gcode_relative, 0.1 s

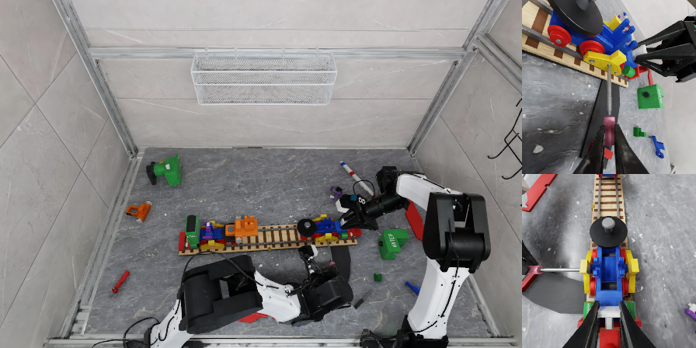R 354 -204 76, -5 70 -72, 100 6 0, 24. L 215 -149 52, 73 -46 -51, 4 -71 70, 12. Camera -120 65 888, 64 -1 -77, 0 -100 1

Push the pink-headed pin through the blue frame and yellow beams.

T1 G91 G1 X0.0 Y0.0 Z0.0 A0.0 B0.0 C0.0 S17.2
T2 G91 G1 X3.1 Y0.0 Z-0.4 A0.0 B0.0 C0.0 S0.0
